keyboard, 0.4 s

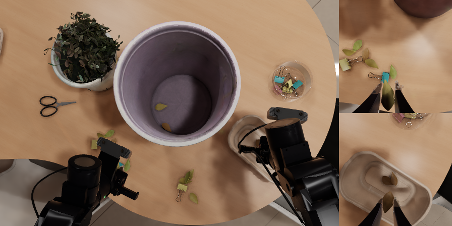R 184 751 22, 4 96 27, 98 1 -18, 15. L -194 769 -29, 18 92 35, 90 -1 -43, 17. Camera 857, -8 99 14, 100 8 0

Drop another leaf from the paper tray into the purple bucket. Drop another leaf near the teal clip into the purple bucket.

R> a19 r88 s2 i13 q8 j5 x15 L> d10 r92 w11 i8 e3 l5 x17
